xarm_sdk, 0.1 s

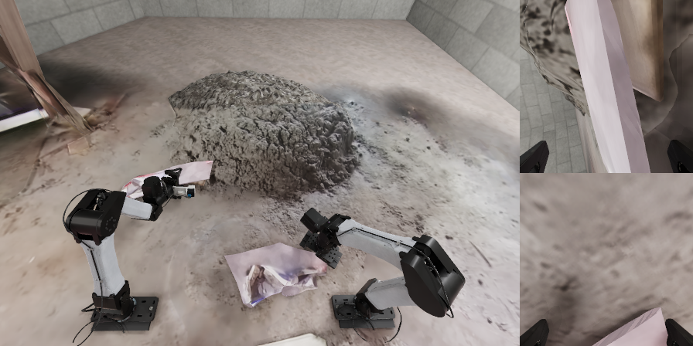R 172 -271 31, 0 -1 -100, -63 -78 1, 94. L 515 318 59, 91 -27 -33, -31 11 -94, 94. Camera -94 -36 872, 62 -2 -79, -1 -100 1
right.set_servo_cartesian([171.6, -270.8, 30.9, 179.4, -0.4, -38.7])
right.set_gripper_position(846)
left.set_servo_cartesian([515.3, 318.0, 59.0, -109.3, 0.9, -106.6])
left.set_gripper_position(844)

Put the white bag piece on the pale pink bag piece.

right.set_servo_cartesian([154.5, -218.6, 29.8, 178.8, 0.2, -41.7])
left.set_servo_cartesian([522.6, 317.2, 53.1, -111.1, -0.2, -105.6])
left.set_gripper_position(850)
